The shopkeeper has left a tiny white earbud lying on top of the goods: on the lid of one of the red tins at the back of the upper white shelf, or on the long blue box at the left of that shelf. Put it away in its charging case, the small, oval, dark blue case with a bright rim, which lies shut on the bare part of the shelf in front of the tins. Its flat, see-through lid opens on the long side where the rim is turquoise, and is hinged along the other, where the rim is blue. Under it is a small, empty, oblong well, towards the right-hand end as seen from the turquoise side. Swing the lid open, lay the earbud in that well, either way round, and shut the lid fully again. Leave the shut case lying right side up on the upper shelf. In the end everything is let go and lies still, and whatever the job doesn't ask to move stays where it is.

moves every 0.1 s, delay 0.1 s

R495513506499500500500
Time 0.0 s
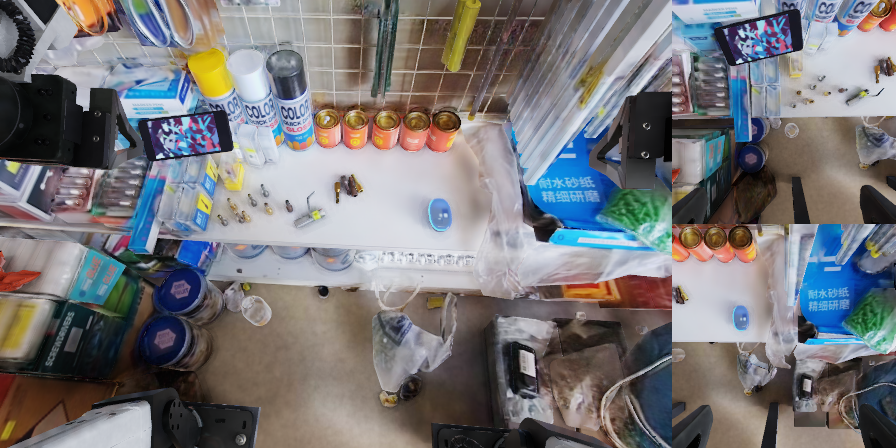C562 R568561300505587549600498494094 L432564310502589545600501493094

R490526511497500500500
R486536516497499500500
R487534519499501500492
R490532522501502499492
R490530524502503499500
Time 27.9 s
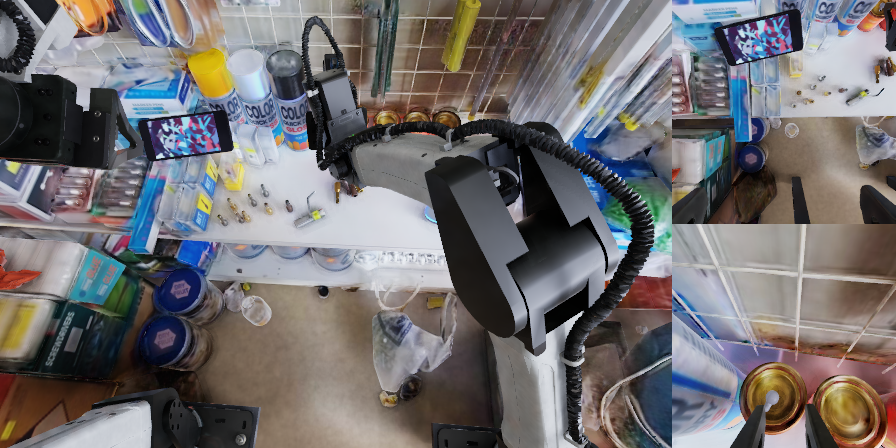C562 R492618373489553584599504511026 L431564310502589545600501493094

R496481508509502503500
R496481508509502503500
R496481508509502503500
R496483507508502502500
R496486505506501502500
R497490504504501502500
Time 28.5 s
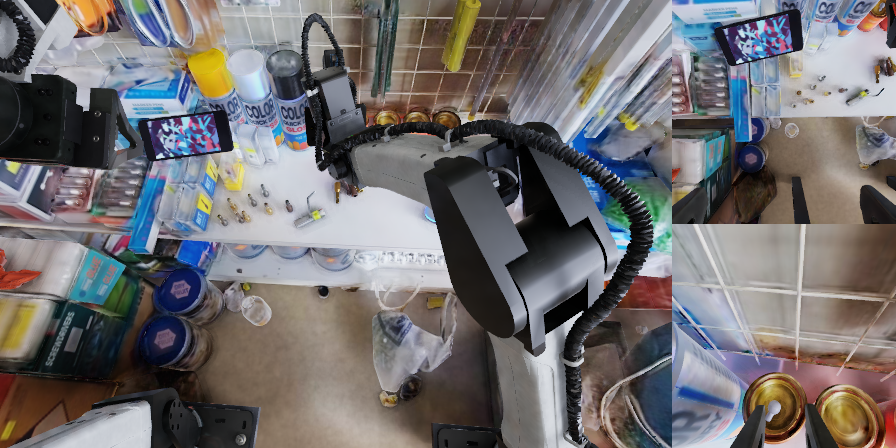C562 R492615375489548587599504510026 L431564310502589545600501493094

R499493503
R500496502
hold
hold
hold
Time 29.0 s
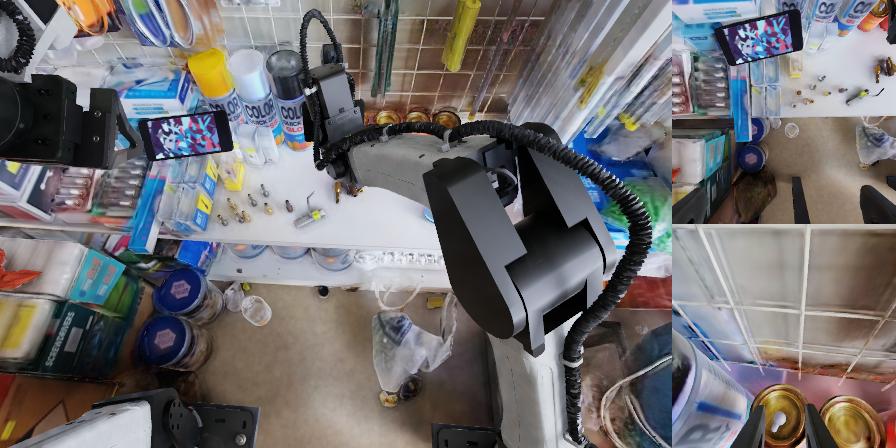C562 R491613376490545589599505509026 L431564310502589545600501493094

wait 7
R499507501500502499500
R498512503500504499500
R498512502499504500500
R497514501499505500500
R498511502500506501500
R499508502501506500500
R499509501500507500500
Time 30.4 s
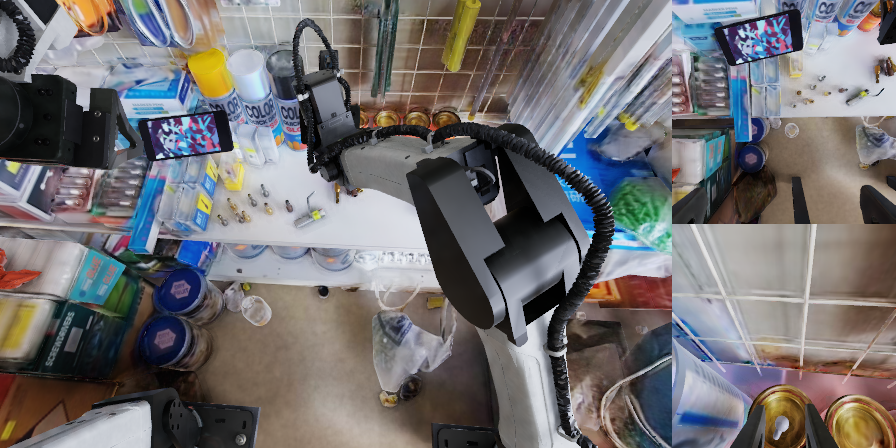C562 R490617377494546589600504504026 L431564310502589545600501493094

R500509501500507500500
R500507501500506501500
R501509500499505500500
R502511499499503500500
R501511499
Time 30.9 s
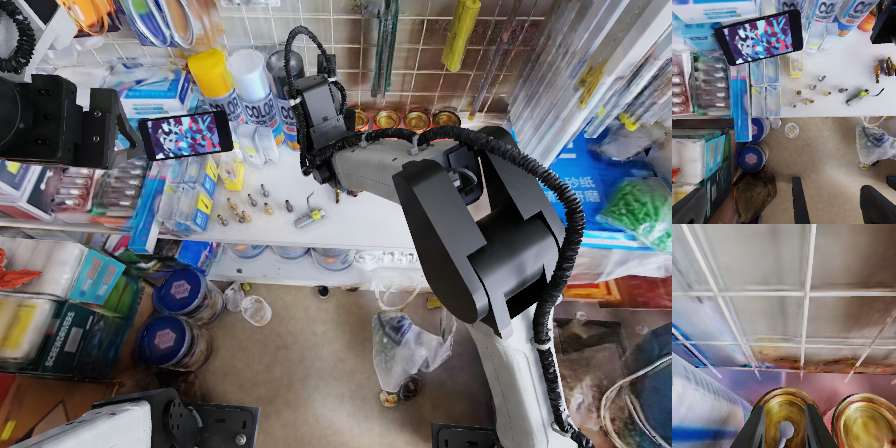C562 R490619378499545589600505499026 L431564310502589545600501493094

R500510498
R500508498
R500505498
R500504498
R500504498
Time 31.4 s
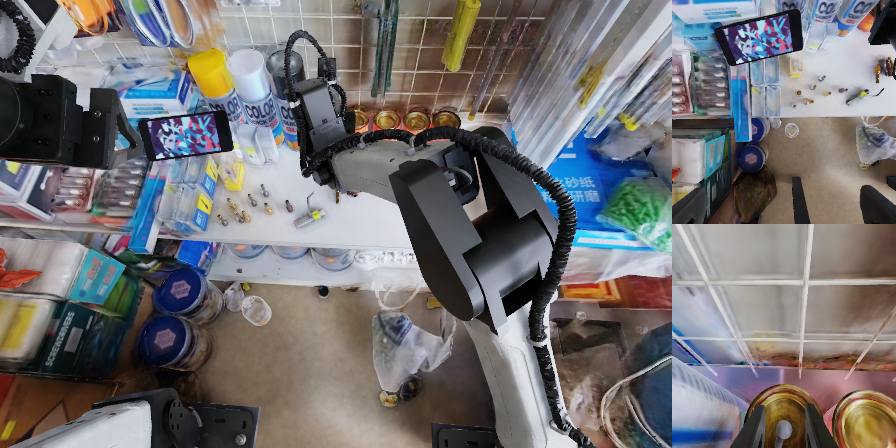C562 R490620378499545589600505499026 L431564310502589545600501493094

R500504498
R500504498
R500504499
R501504499
R501503499
R501502499
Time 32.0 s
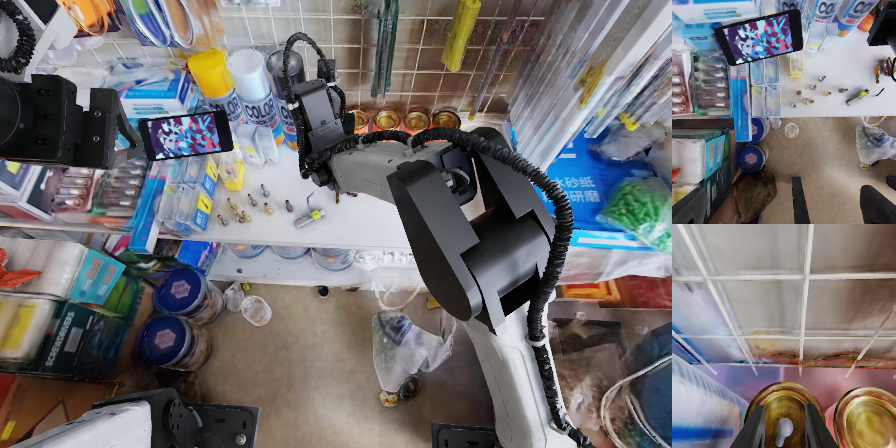C562 R490621378500545589600505498026 L431564310502589545600501493094

R501502499
R501502499
R501503499
R501503499
R501503499
R501503499
R501502499
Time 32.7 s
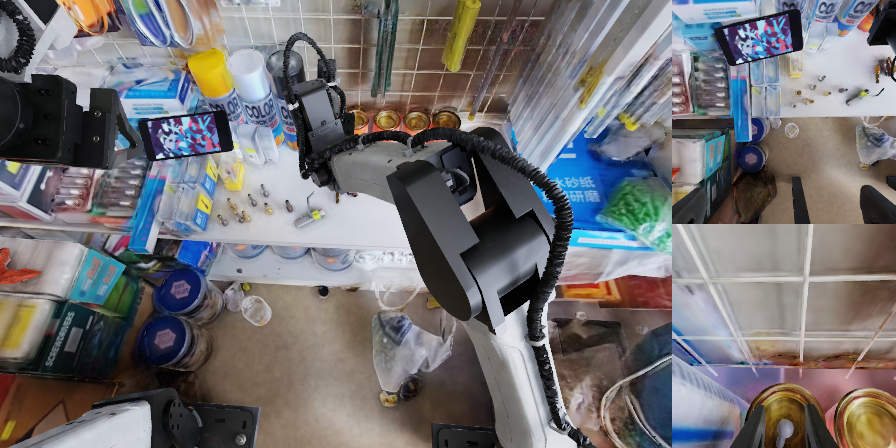C562 R490621378500545589600505498026 L431564310502589545600501493094

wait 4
R500501500
hold
R500501500500500500495
R500501500500500500495
R500501500500500500494
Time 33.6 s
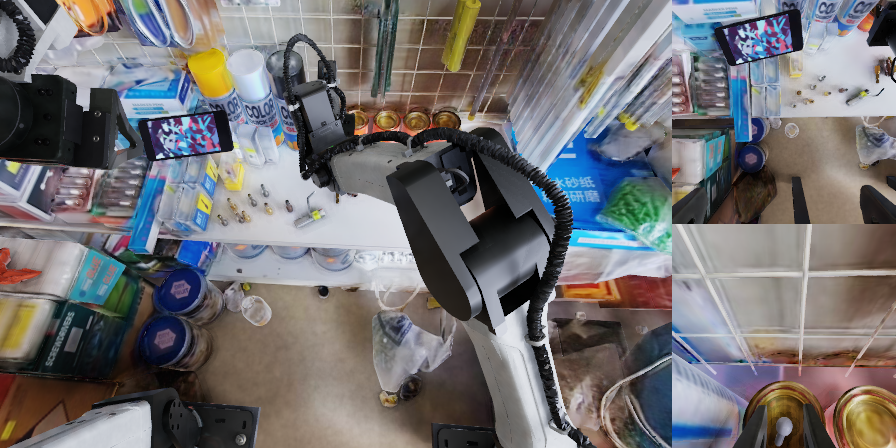C562 R490621378500545589600505498021 L431564310502589545600501493094

R500501500500500500494
R500501500500500500494
R500501500500500500494
R500501500500500500495
R500501500500500500495
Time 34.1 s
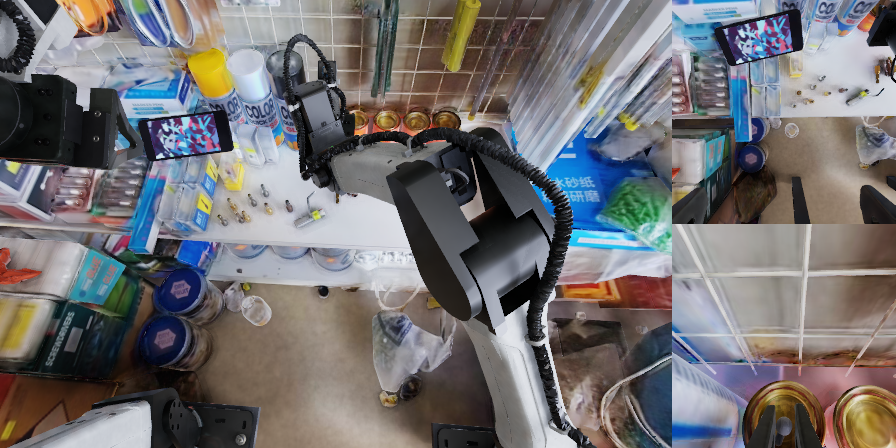C562 R490621378500545589600505498011 L431564310502589545600501493094

hold
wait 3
R501495498
R502489496
R507477488
R512465479
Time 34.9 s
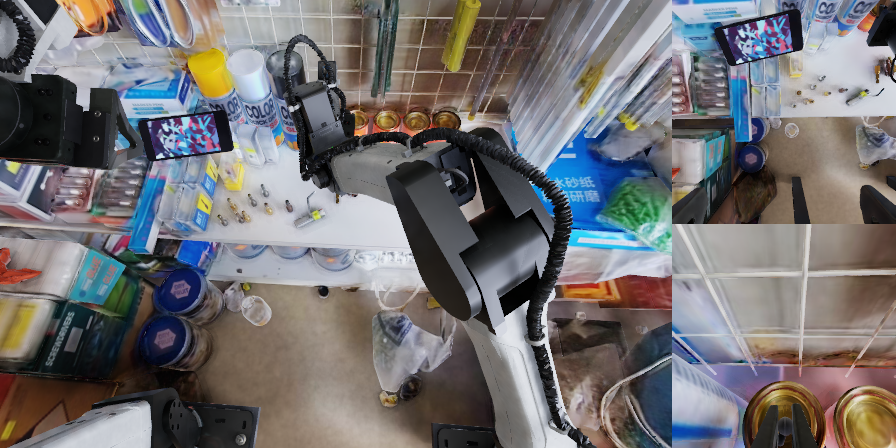C562 R490621377500545589600505498009 L431564310502589545600501493094

R522466469499501499500
R527467466
R529468468502501500500
R529468472504501501500
R528466475506501502500
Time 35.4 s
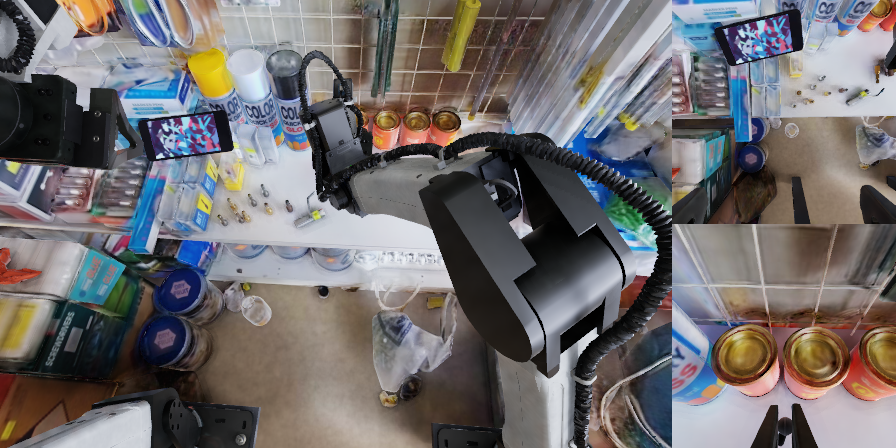C562 R499622362502552585600500498009 L431564310502589545600501493094

R530465477507501502500
R531464477508501503500
R531465477508500503500
R529466477508500503500
R527468477508499503500
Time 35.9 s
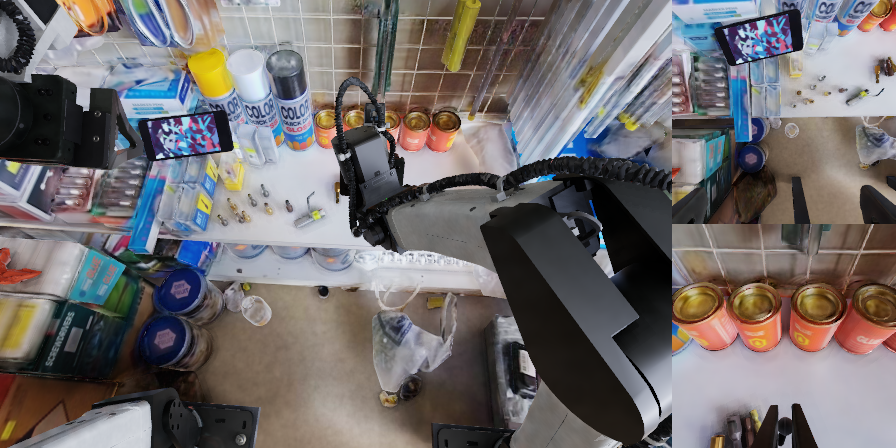C562 R513622349506553585600499494009 L431564310502589545600501493094

R526470477508498502500
R526472476507498502500
R526473476507498502500
R526474476507498502500
R525475476507498502500
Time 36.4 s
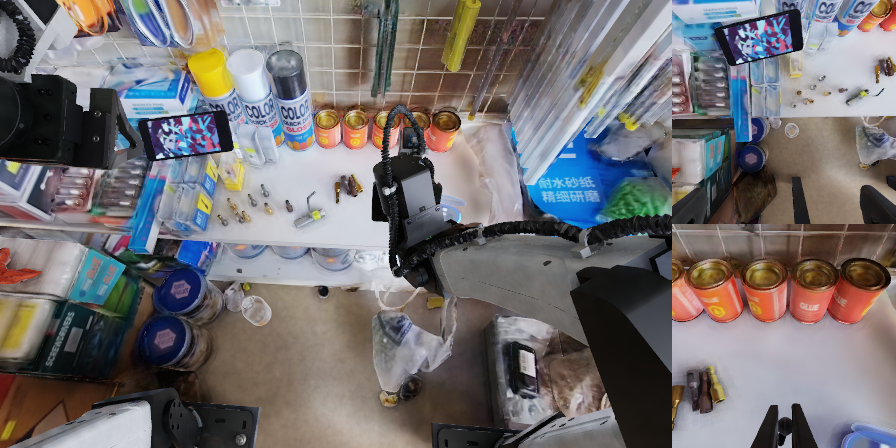C562 R525621336507552585600498493009 L431564310502590545600501493094

R526477476507498502500
R526479476506498502500
R525480476506497501500
R522488483506497501500
R520496488506497501500
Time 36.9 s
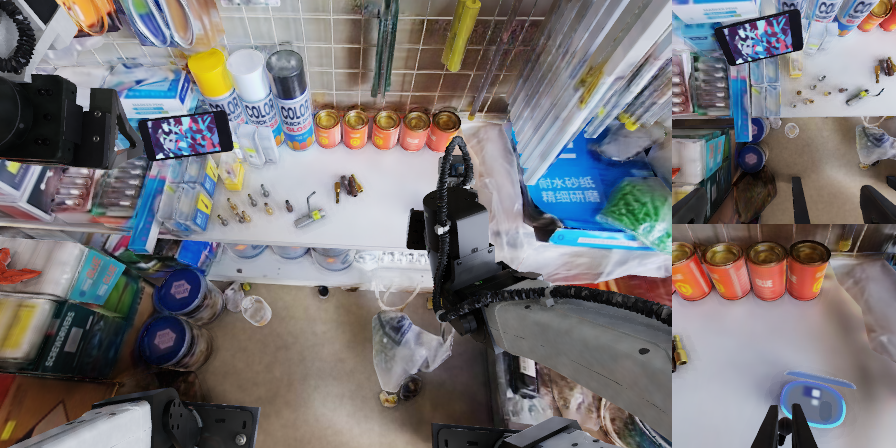C562 R538621324509551585600497491009 L431564310502590545600501493094

R515504499505496501500
R509504506506496501500
R504502513507495502500
R499496511507495502500
R499493511507496502500
